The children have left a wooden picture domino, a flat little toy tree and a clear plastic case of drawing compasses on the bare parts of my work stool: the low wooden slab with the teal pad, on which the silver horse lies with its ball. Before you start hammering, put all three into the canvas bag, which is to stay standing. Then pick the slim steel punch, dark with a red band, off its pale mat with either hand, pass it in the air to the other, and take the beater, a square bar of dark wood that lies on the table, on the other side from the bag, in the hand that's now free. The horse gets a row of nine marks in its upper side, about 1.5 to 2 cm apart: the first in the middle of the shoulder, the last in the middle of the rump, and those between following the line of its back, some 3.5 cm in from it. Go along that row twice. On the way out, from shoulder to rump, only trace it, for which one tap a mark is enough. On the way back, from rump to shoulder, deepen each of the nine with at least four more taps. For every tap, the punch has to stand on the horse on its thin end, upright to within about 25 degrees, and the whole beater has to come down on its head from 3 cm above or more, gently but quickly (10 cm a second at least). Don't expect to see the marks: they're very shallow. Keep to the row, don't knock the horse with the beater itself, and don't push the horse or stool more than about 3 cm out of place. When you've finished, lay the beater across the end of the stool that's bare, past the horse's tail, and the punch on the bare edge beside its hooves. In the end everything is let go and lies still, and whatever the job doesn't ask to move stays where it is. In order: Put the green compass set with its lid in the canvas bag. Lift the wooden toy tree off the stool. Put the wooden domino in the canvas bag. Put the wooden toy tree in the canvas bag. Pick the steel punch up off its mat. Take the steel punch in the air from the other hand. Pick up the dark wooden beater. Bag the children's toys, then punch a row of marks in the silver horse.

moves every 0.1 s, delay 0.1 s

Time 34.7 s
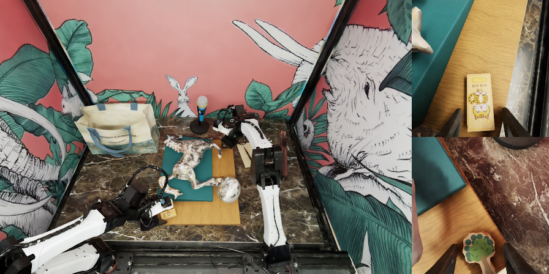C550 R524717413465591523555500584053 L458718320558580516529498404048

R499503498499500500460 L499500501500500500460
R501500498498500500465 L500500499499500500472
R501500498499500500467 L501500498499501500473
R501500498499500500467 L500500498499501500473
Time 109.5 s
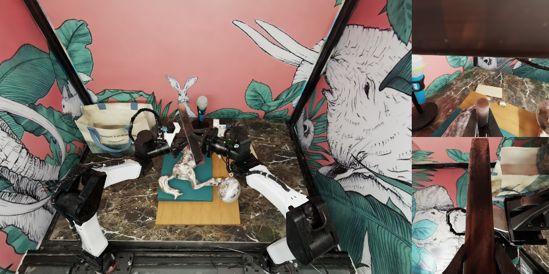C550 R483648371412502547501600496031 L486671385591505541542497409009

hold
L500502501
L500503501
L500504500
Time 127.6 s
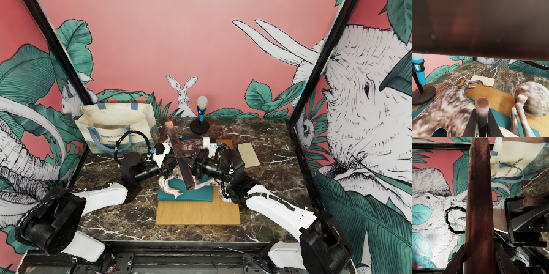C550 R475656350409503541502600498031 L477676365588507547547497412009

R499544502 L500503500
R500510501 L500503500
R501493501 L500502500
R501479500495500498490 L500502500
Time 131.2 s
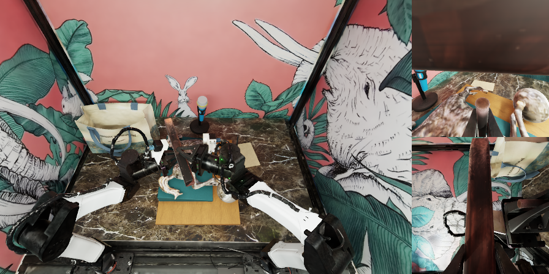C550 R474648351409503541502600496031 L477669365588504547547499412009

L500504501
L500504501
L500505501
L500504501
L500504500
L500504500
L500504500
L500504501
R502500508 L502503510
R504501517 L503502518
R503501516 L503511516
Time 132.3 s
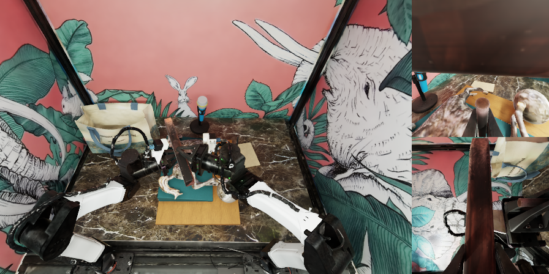C550 R474647351409503542502600497031 L478669366589504546546499411009

R502504512 L501519509
R500506504 L498526502497500502492
R499506501 L496527500495500503492
R499521501 L496520498496500502492
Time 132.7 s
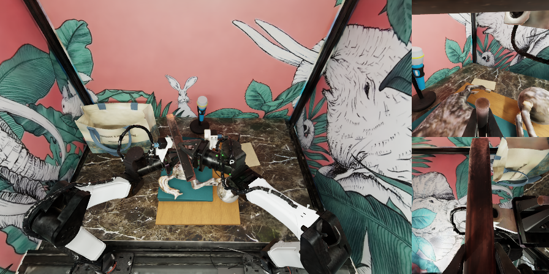C550 R475646355410502543501600498031 L479675370589506545546497411009

R499535502 L496513498
R500550502 L496511498
R501562501496500498490 L496509498
R501563500496500498490 L496506498
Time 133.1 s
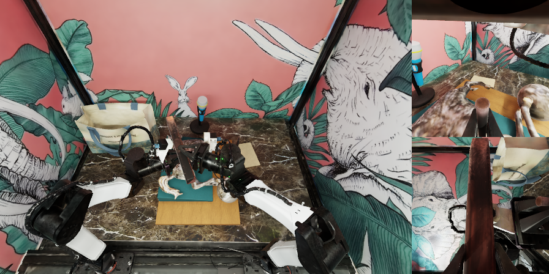C550 R475653355409500542500600499031 L479677370589508545545496411009

R501557499 L496504498501499500492
R501520499 L497504499
R502494499 L497504499
R502480499497500498490 L497505499
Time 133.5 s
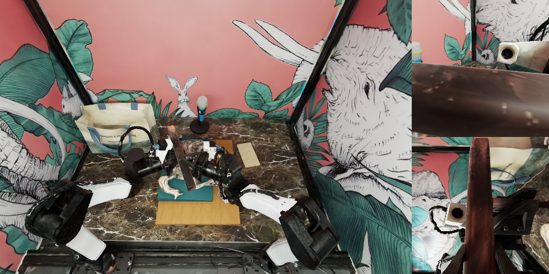C550 R475664355409500542500600499031 L479677370589507545545496411009

R502466499497500498490 L497504499
R503457498 L497505499
R503459497497500498490 L497505500
R502496497495500497490 L498505501
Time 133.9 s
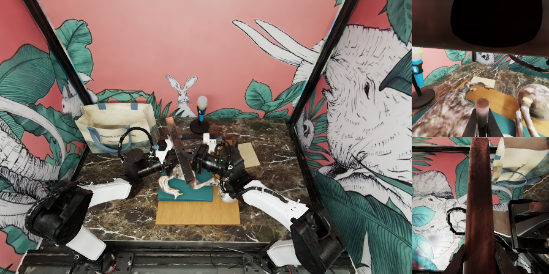C550 R474650355409497542498600502031 L479676369589506545545497411009

R502532498493500495490 L498505501
R501560499492500494490 L499505501
R501570500492500495490 L499505501
R500567501495500497490 L499505501
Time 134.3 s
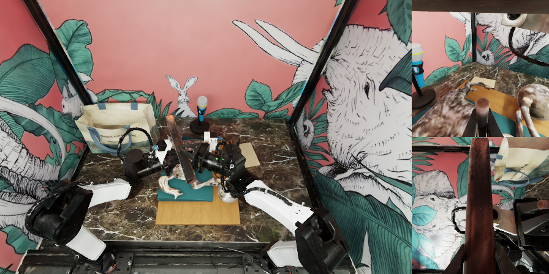C550 R475652355409499542499600500031 L479676369589506545546497411009

R500558500 L499505501
R501521499 L499504500
R502494498 L500504500
R502480498496500498490 L500505500
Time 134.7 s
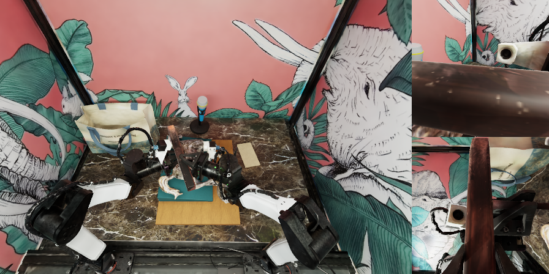C550 R475664355409500542499600500031 L478676369589506545546497411009

R502466498496500498490 L500504500
R503457498497500498490 L500504500
R503459498497500498490 L500504500
R503497498495500496490 L500504500
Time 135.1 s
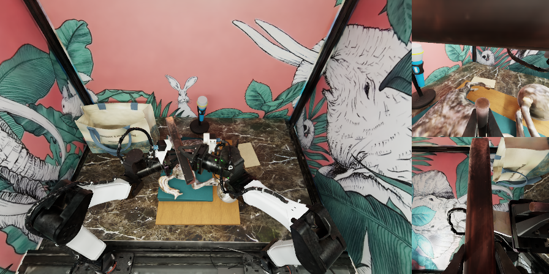C550 R475650355409497542498600502031 L478676369589506545546497411009

R502534498493500495490 L500504500
R501561499492500494490 L500504500
R500570500492500495490 L500504500
R500566501495500496490 L500504500
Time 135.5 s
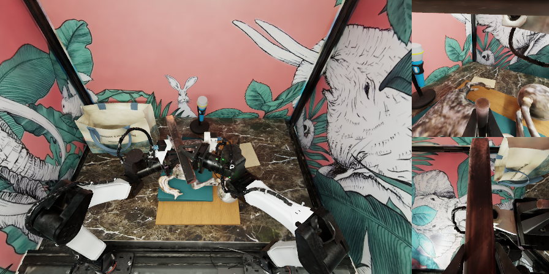C550 R475653355409499542499600500031 L478676369589506545546497411009

R501558500 L500504500
R502521499 L500504500
R502494498 L500504500
R502480498497500498490 L500503500
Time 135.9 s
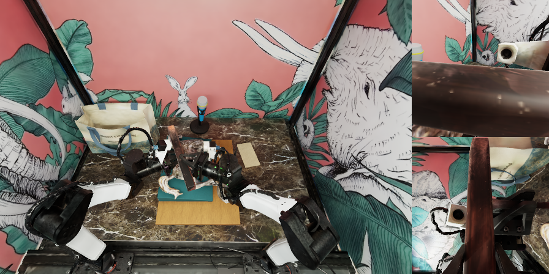C550 R475664355409500542500600499031 L478676369589506545546497411009

R502466498497500498490 L500503500
R502457498 L500503500
R503460498497500498490 L500502500
R502496498495500497490 L500502500
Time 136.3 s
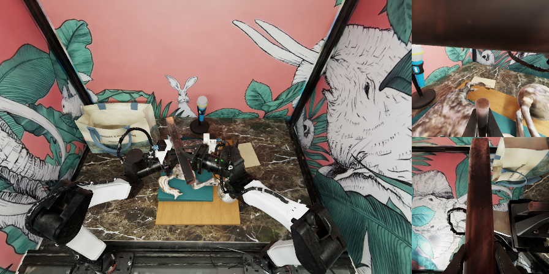C550 R475650355409497542498600502031 L478676369589506545546497411009

R502532498493500495490 L500502500
R501559499492500494490 L500502500
R501569500493500495490 L500502500
R500567501495500497490 L500502500
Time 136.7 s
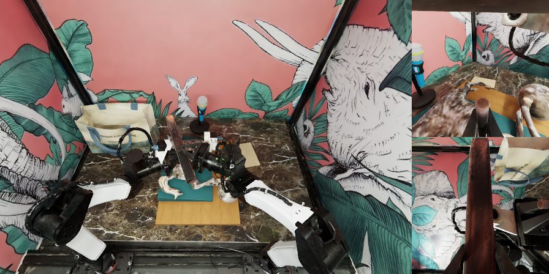C550 R475652355409499542499600500031 L478676369589506545546497411009

R501559500 L500502500
R501521499 L500502500
R502494498 L500502500
R502480498496500498490 L500502500
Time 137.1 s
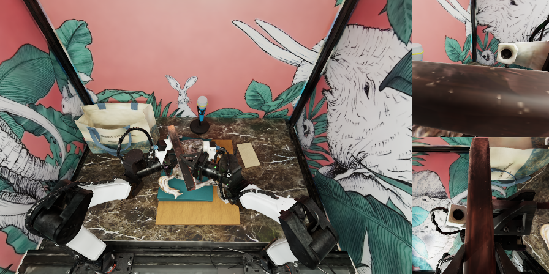C550 R475664355409500542499600500031 L478677369589506545546497411009

R502466498496500498490
R502457498497500498490
R503459498497500498490
R503497498495500496490
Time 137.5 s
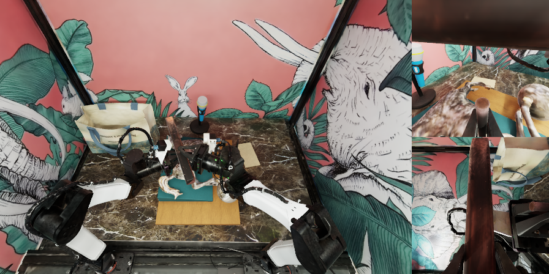C550 R475650355409497542498600502031 L478677369589506545546497411009

R502533498493500495490
R501561499492500494490
R500571500492500495490 L500502500
R500567501495500496490
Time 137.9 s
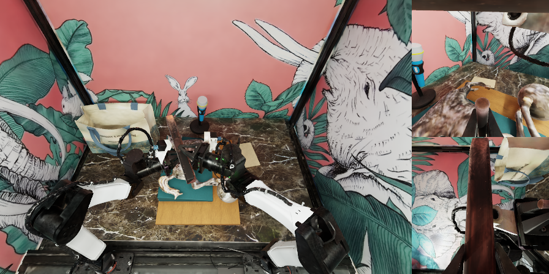C550 R475652355409499542499600500031 L478677369589506545546497411009

R501558500
R502520499
R502494498
R502483498497500498490
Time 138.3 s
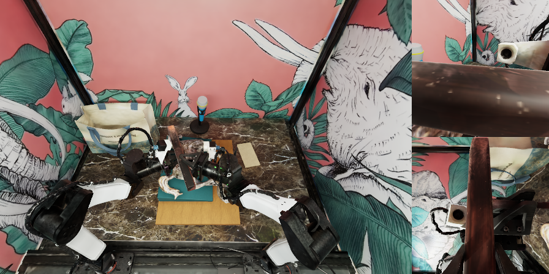C550 R475664355409500542500600499031 L478677369589506545546497411009

R502481498497500498490
R502464498 L500487500501500499492
R502456498497500498490 L500472500503500499492
R502469499496500497490 L500473500503500499492
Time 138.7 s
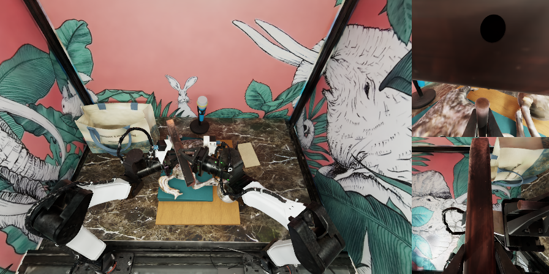C550 R474654355409499542499600500031 L479677369589507545546497411009

R503487498495500497490 L500473499504500498492
R503510498493500495490 L500474499506500496492
R501522499492500494490 L500474499507501495492
R501518499493500495490 L500473499507501495492
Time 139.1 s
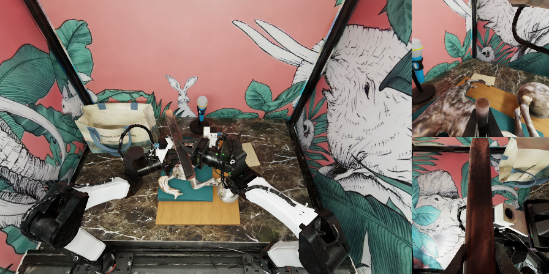C550 R475644355409498542498600501031 L478677370588511545546495411009

R501514499495500497490 L500473499507501495492
R501510499497500498490 L500474499507500495492
R501506499 L500475500507500495492
R501505499 L501475500507500495492
